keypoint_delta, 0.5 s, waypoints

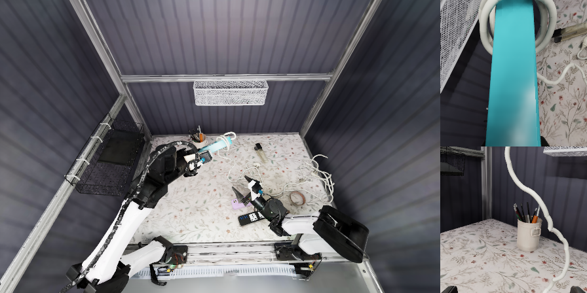R 92 708 344, -66 -11 74, 75 -5 66, 80. L -86 515 377, 51 38 77, 39 70 -60, 30. Camera 912, 0 78 63, 100 1 0

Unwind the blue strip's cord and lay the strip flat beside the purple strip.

R492491572502524503490472489 L500500500489480519512522482
